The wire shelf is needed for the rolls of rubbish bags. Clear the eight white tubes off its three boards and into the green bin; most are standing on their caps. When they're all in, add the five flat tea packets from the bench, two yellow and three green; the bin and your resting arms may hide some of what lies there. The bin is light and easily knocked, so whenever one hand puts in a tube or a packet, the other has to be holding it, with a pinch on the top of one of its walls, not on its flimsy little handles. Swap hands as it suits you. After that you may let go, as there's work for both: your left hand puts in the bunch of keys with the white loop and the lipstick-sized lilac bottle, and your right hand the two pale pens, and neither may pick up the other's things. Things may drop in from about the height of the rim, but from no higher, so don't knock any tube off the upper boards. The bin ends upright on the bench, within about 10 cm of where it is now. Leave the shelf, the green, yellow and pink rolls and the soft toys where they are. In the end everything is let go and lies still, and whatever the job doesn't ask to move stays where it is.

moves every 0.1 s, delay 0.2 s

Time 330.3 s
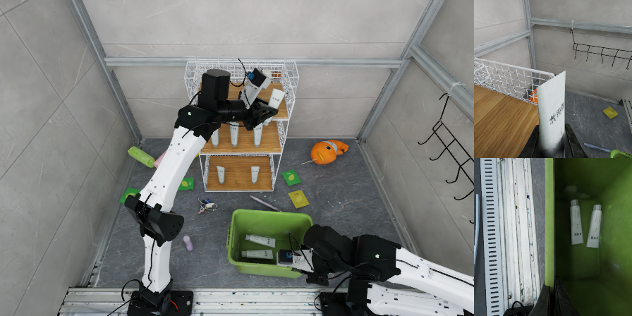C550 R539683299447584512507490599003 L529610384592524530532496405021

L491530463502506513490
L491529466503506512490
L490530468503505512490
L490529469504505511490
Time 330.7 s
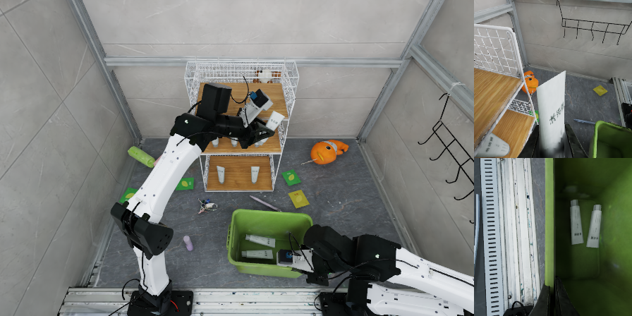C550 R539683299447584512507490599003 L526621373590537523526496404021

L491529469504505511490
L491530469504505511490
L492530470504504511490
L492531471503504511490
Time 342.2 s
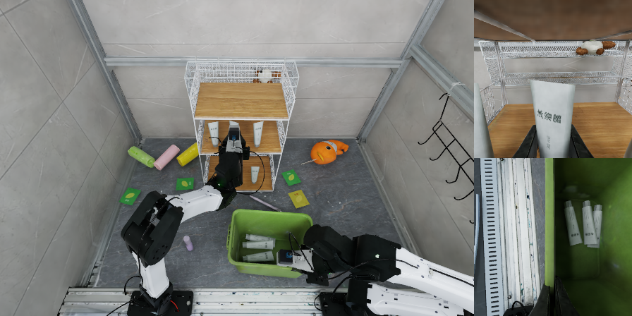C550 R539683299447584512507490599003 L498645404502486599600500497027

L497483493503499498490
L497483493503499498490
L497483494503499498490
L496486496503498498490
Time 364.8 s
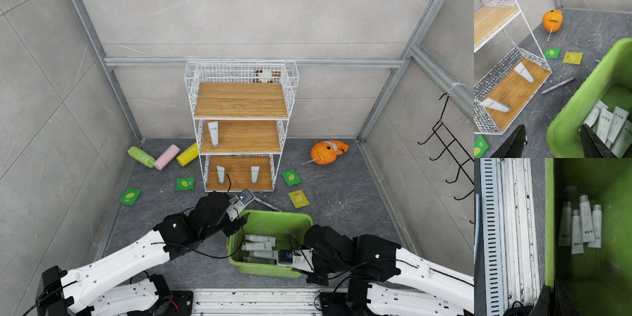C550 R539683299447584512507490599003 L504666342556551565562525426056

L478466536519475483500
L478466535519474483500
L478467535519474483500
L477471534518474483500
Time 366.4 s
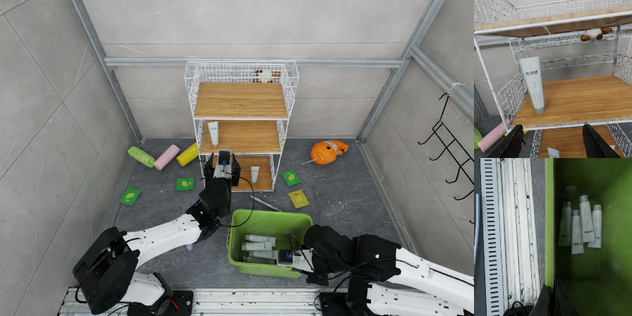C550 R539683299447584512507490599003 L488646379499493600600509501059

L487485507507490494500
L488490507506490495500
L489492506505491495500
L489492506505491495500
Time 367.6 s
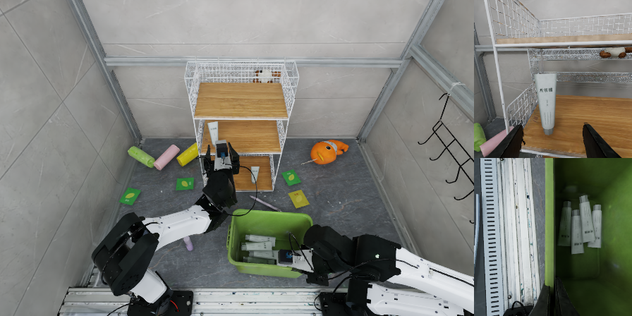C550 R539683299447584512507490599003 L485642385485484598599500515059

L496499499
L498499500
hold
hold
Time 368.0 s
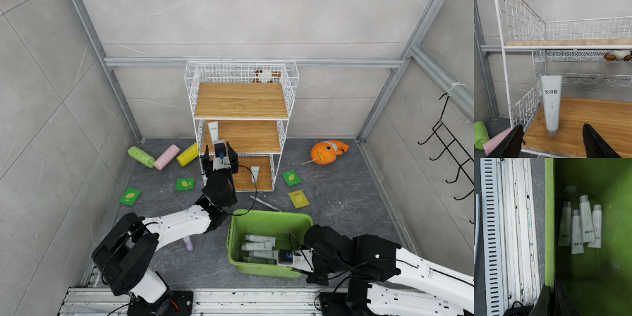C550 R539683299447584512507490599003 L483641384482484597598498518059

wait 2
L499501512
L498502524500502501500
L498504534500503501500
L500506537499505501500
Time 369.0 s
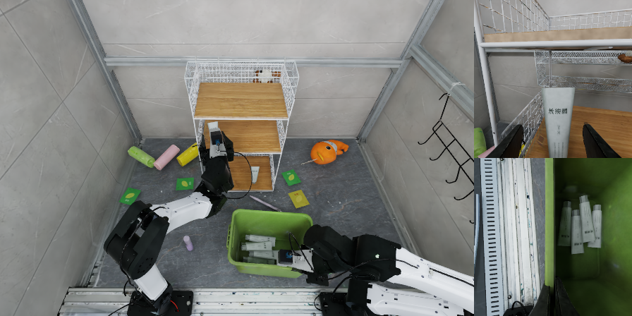C550 R539683299447584512507490599003 L479641396479483596598499522059

L504505513499504500500
L504504509499503500500
L504504506499503500500
L506504503499503500500
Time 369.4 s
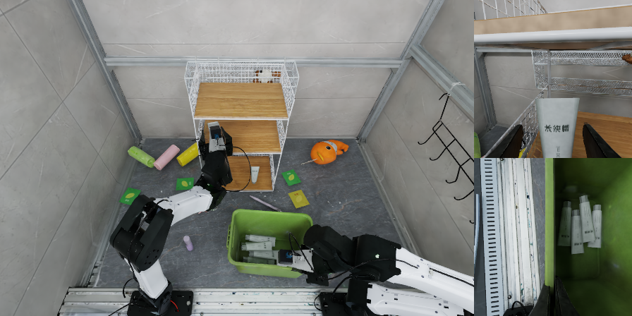C550 R539683299447584512507490599003 L478641403479482596598498521059

L506504502499504500500
L506504502499503500500
L506503502499503500500
L505504501498503500460
L504503501499502500460
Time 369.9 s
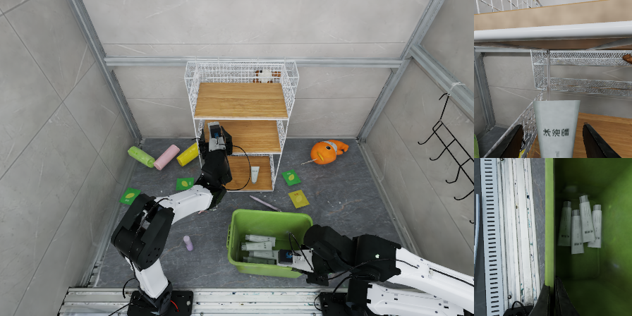C550 R539683299447584512507490599003 L478641404479482596598498521059

L502502500499501500460
L501501500499501500470
L501501500499501500470
L501501500499500500470
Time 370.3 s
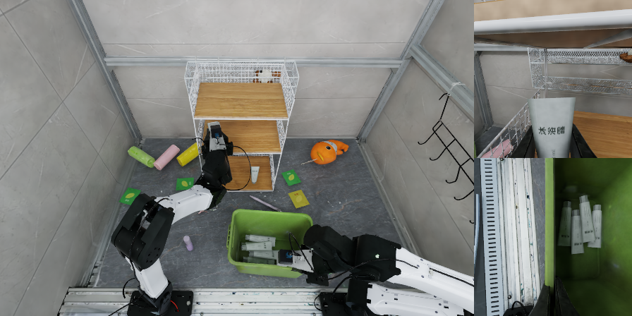C550 R539683299447584512507490599003 L479642404481483597598498519031

L501491495
L502481490
L500482491
L498482491
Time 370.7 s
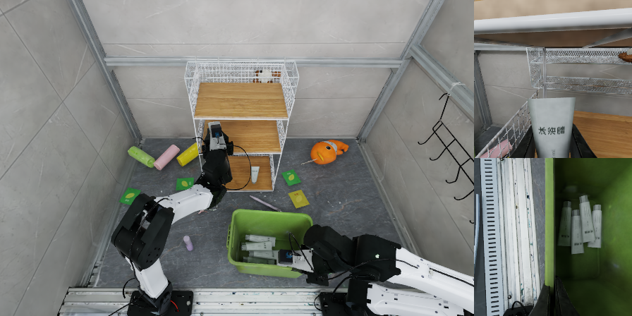C550 R539683299447584512507490599003 L479642404482484597598499518031

L496483492503499498490
L495483493504498498490
L495482493505498497490
L495482493505498497490
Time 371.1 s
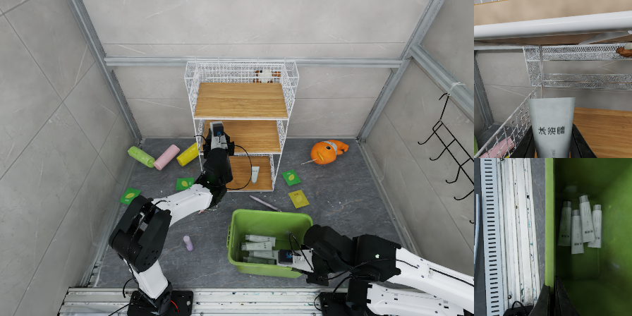C550 R539683299447584512507490599003 L480642404483487598598502517031

L495483493504498498490
L496485494504499498490
L497490496503499498490
L499496499
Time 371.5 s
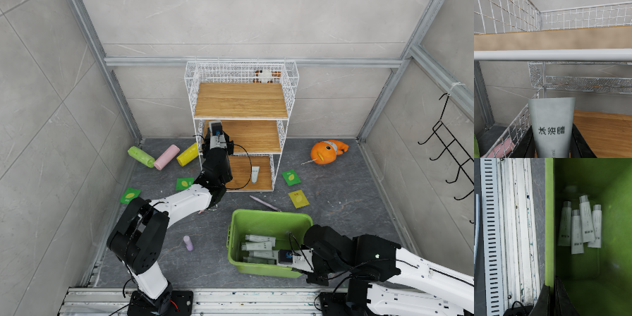C550 R539683299447584512507490599003 L479639403482485597598500518031

hold
hold
L501502501
L501502501
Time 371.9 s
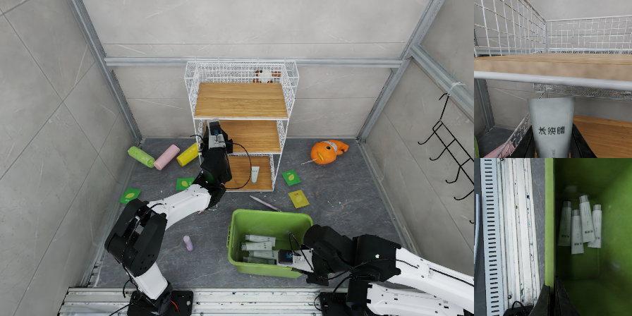C550 R539683299447584512507490599003 L479637402481483597598498519031

L501502501
L501502502
L501503501
L501503501
L501504501
L501504501
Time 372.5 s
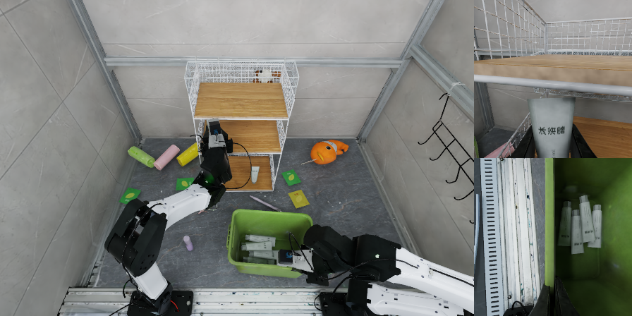C550 R539683299447584512507490599003 L479636402481483597598497519031

L504505492498501502490
L507507483496502503490
L512513474492506506490
L513517469488508508490
L514517466486512510490
L517520466484515511490
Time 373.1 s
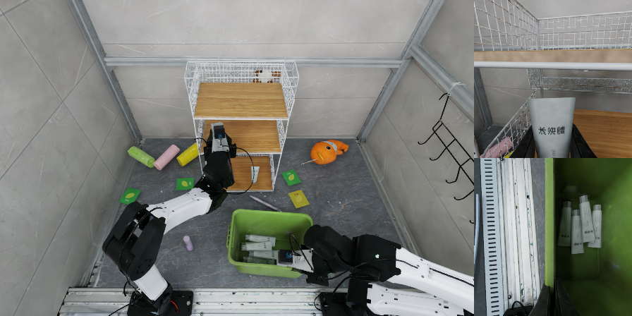C550 R539683299447584512507490599003 L482638399484485598599500516031

L520525466482518513490
L522528466481520513490
L523531466480521513490
L523534465480522513490
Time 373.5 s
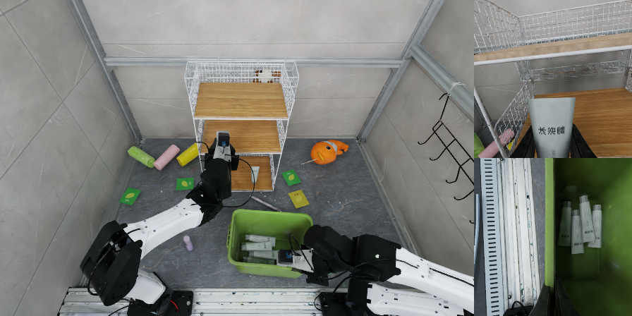C550 R539683299447584512507490599003 L487639388497494600599510503031

L523537464480522513490
L523539462480522513490
L523540461480522512490
L522540460481521512490
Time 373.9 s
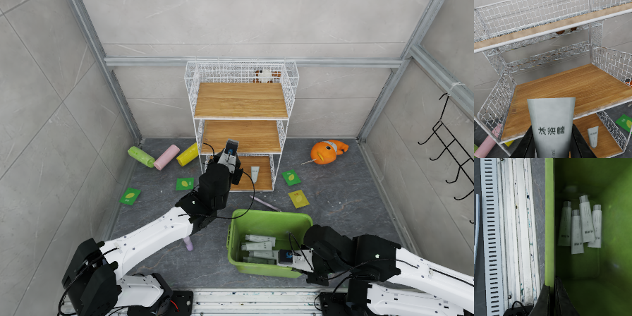C550 R539683299447584512507490599003 L495643376520511597595521478031

L521539460481521512490
L520537460481521511490
L519535461482521511490
L519530462483521510490
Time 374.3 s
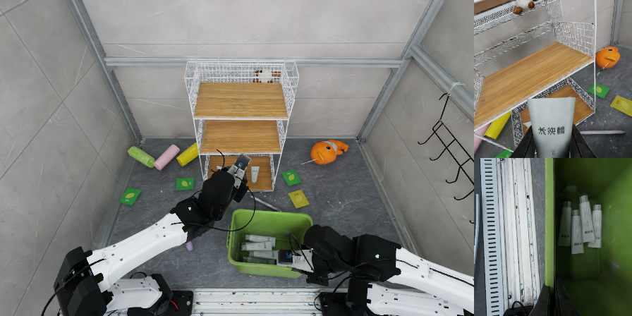C550 R539683299447584512507490599003 L503652364538530588585527454031

L519524462484522510490
L519521463485522510490
L518522464485522510490
L517527464484522511490
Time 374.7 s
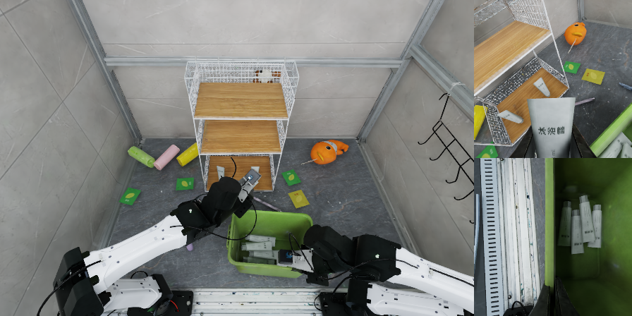C550 R539683299447584512507490599003 L509661355549546574572526436031

L516531465483523512490
L515532465483523512490
L513531466484523512490
L511531465484524511490
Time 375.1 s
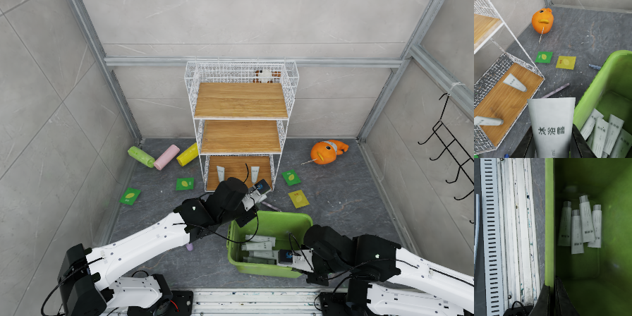C550 R539683299447584512507490599003 L515667344559561553552522417031

L508531466484524511490
L506531467485523511490
L502523474488517508490
L500520477489515507490
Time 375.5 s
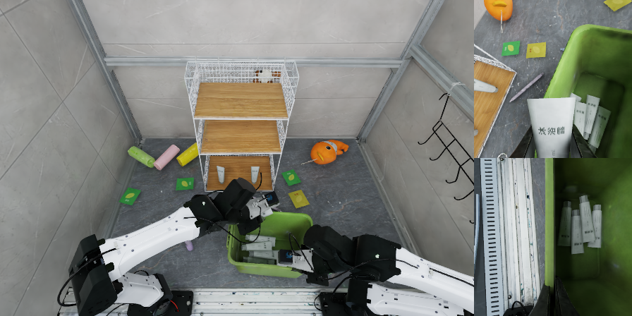C550 R539683299447584512507490599003 L519676336560574531530514406031

L498517478490514506490
L499516480490513506490
L498516482490512506490
L497514485491510505490
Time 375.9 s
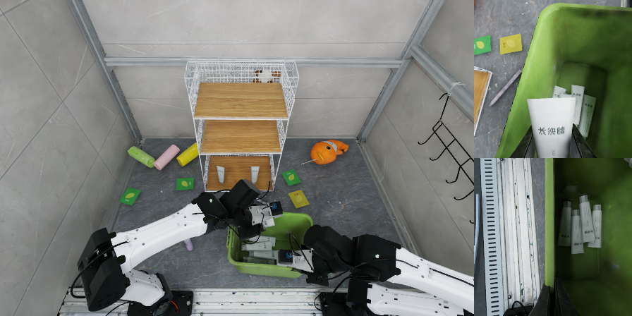C550 R539683299447584512507490599003 L520681330558580516515508402031

L497513488492508505490
L497512489493506504490
L497512491493505504490
L497512492493505504490
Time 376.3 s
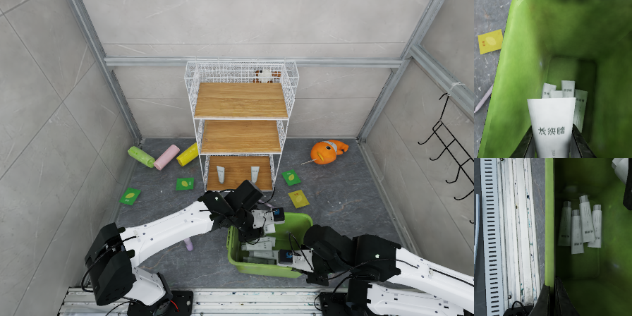C550 R539683299447584512507490599003 L521685327556583506506504400031

L497509493493504504490
L496506493494502503490
L495504494495501502490
L495503494495500502525
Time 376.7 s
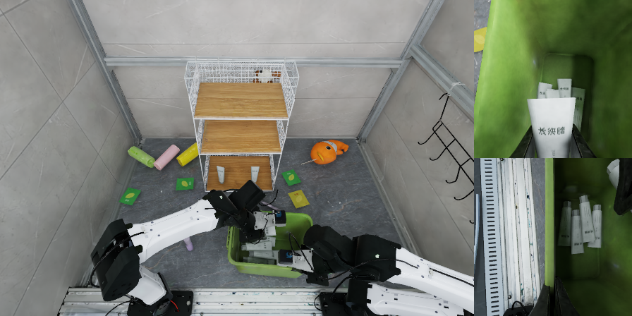C550 R539683299447584512507490599003 L521687327554584502502502400031

L495503494495500501525
L495503494495500501522
L495503496496500501500
L496503497497500501500
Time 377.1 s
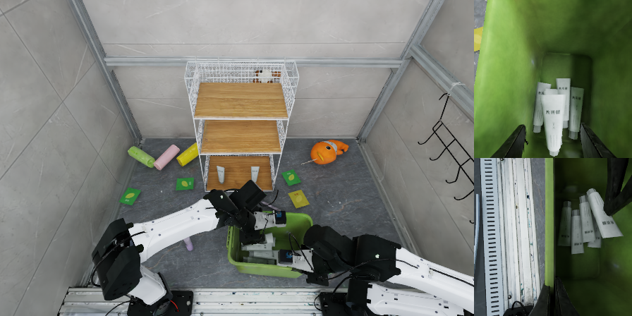C550 R539683299447584512507490599003 L521688326553585501501501400054

L497502498
L498502498
L499502499
L499501500
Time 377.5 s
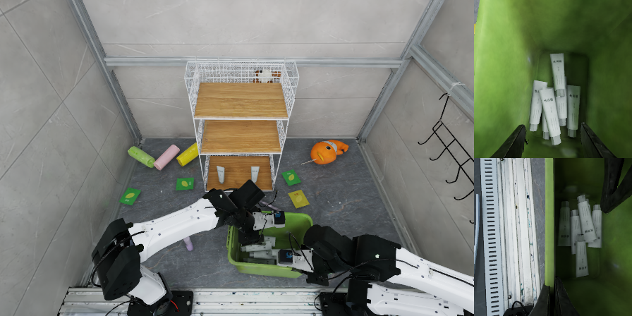C550 R539683299447584512507490599003 L520688325553585498501497400054

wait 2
L493489500501497498500
L487477499501494494500
L483465505503492489500
L481457511504491486500
L484464521504491485500
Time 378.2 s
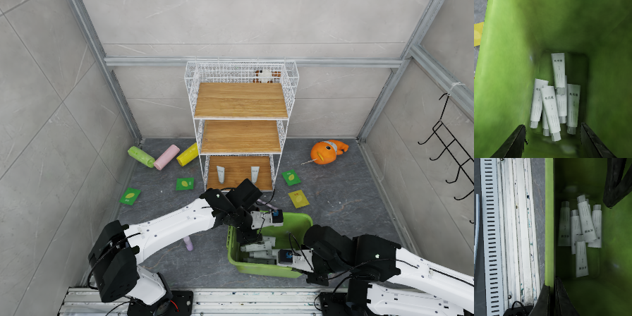C550 R539683299447584512507490599003 L519687325553585499502497400054

L487474528503492486500
L490484535502492487500
L492487539504493487500
L498489528504496489500
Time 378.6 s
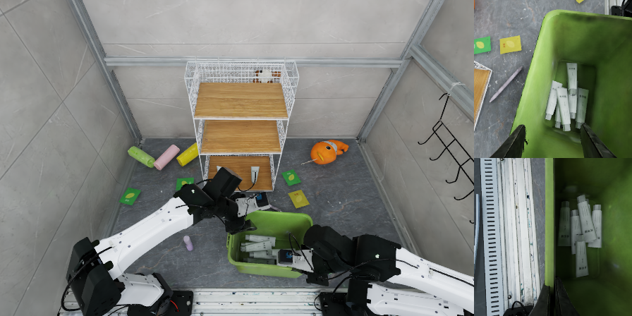C550 R539683299447584512507490599003 L512674333565575510515500401054

L500492529505496489505
L500495534505495489505
L500497530505496491500
L499499535506494490500
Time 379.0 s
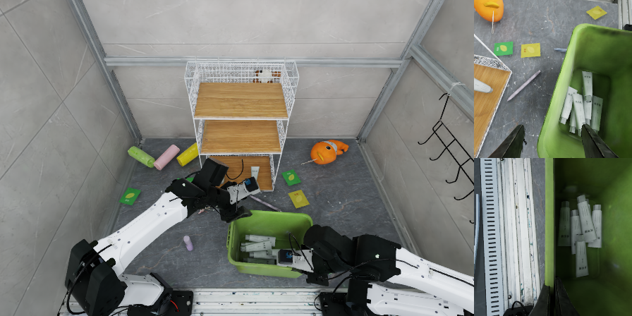C550 R539683299447584512507490599003 L509672344571568517524500403058

L500498537507493489500
L501498532506494490500
L500498538507491489500
L500498541508490487500
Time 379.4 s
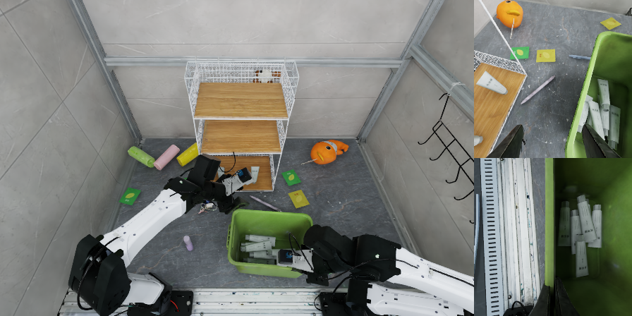C550 R539683299447584512507490599003 L507673352574563524530501405059

L501498535507491489500
L500502538508489488500
L501503539510487487500
L500509541511483486500
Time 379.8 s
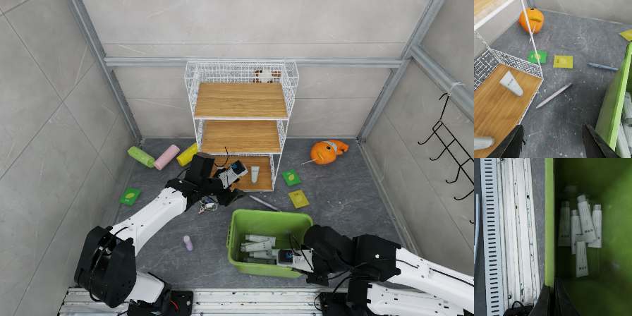C550 R539683299447584512507490599003 L505675364576555534540502408059

L500511542511481486500
L502510539513480486500
L503507538514479485500
L504509534514479485500
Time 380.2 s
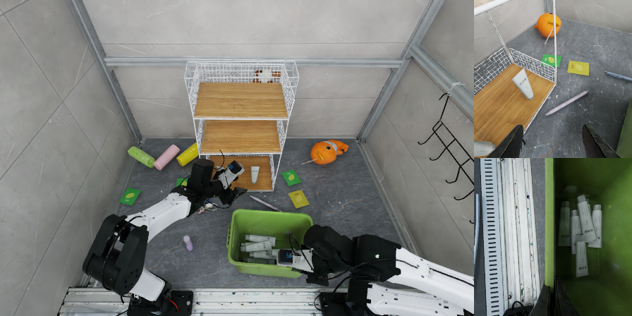C550 R539683299447584512507490599003 L505684372576546546552500415059

L507510531514479485500
L507510528514479486500
L506506525513480486500
L503499523513482487500
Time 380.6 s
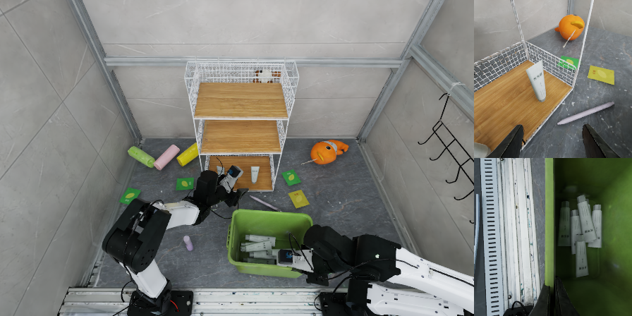C550 R539683299447584512507490599003 L506694379571539559564499423059

L501494519512485489500
L500493515510488491500
L500495510508491493500
L501497507506493495500
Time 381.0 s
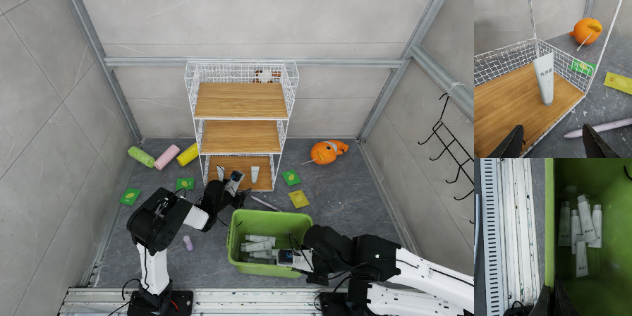C550 R539683299447584512507490599003 L509702384564530571575498433059

L501499506504494496500
L501500505504495496500
L502501505503495496500
L502501505503495496500
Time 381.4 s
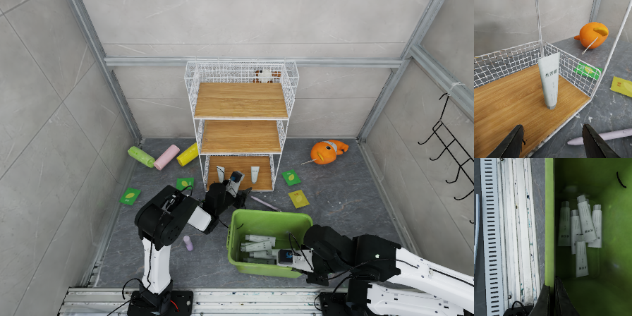C550 R539683299447584512507490599003 L509703386562526574577498436059

L502498504503495497500
L502494504504496497500
L502492504504496497500
L501492504504497497500
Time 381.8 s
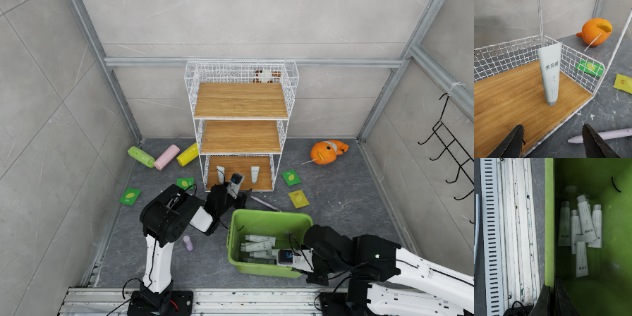C550 R539683299447584512507490599003 L509707386560527575578497438059

L501492504504497497500
L501493504504497497500
L501493504504497497500
L501494503503498497500
